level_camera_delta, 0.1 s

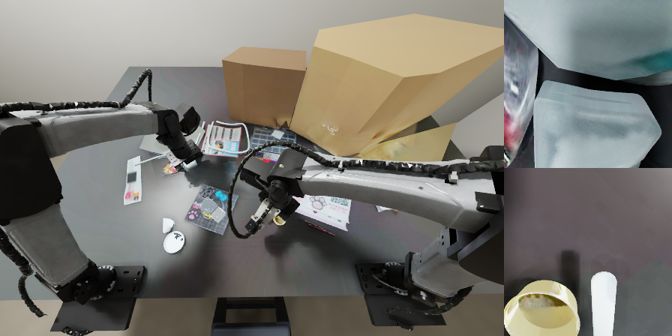R 81 502 138, 4 100 -1, -69 4 72, 8. L -227 521 311, 0 100 3, 76 -1 65, 61. Camera 541, 1 87 50, 100 -1 0

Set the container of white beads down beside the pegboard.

R506482484503489507494 L497506501498501499501
